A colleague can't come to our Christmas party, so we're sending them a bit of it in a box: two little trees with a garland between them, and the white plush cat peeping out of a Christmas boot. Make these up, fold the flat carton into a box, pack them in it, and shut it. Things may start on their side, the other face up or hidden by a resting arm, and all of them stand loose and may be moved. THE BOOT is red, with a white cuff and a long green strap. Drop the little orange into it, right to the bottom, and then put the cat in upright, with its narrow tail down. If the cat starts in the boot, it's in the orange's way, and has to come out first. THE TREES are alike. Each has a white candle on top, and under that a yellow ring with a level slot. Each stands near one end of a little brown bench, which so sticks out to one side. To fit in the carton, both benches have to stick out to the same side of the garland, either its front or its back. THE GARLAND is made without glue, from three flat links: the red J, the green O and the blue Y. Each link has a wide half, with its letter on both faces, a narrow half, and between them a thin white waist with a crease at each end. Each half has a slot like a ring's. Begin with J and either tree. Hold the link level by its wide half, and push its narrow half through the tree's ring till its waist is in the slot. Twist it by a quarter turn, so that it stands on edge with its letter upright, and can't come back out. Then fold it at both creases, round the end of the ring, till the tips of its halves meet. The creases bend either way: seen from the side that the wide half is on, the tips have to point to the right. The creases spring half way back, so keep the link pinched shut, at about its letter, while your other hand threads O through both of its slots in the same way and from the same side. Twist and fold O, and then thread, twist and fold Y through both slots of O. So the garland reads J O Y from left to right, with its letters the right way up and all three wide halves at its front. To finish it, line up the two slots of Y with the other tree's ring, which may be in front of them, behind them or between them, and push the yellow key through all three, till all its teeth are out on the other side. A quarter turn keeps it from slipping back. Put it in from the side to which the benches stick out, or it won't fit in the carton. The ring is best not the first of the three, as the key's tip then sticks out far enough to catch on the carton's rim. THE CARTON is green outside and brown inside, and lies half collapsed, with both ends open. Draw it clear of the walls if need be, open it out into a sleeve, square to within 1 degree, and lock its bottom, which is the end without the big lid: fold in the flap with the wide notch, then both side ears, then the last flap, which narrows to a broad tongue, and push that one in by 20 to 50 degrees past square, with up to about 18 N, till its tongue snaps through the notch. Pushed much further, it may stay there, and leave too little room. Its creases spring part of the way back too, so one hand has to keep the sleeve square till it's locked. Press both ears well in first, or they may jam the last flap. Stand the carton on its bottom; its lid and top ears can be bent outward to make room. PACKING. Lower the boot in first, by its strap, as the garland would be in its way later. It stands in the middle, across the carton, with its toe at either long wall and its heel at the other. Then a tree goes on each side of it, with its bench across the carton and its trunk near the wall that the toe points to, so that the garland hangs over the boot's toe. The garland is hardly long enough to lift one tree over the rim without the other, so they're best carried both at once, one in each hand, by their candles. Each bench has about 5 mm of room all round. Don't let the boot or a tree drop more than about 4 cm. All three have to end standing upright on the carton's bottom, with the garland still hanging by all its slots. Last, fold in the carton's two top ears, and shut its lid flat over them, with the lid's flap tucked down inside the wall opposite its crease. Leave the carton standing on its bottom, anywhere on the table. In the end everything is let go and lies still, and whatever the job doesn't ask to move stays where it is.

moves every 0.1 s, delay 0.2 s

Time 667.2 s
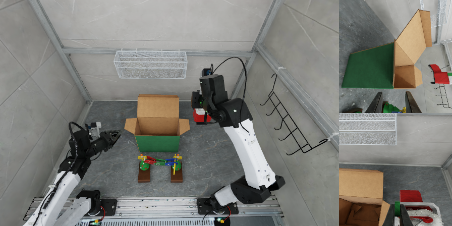C550 R534615365492552585600503507006 L444665347559529575544410501032

R485494494501508499495
R489494495502507498495
R484499496500506498495
R483501497499507497495
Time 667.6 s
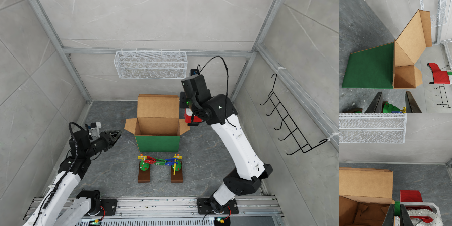C550 R523614364492552585600505506006 L444665347559529575544410501032

R478501497500507497495
R475505496500506497495
R481511496499507496495
R486510497500507496495
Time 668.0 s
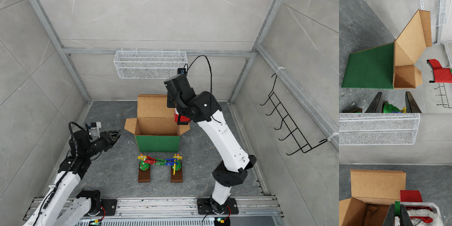C550 R509616364492552585600506506006 L444665347559529575544410501032

R498506497500507496495
R500505497501506496495
R501503498502506496495
R498503498502505496495
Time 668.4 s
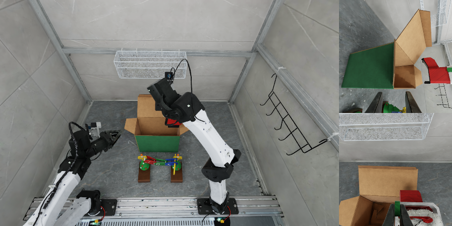C550 R502619364493553584600506505006 L444665347559529575544410501032

R500503499502505496495
R502503500502505496495
R505502499502505496495
R505501499502504496495
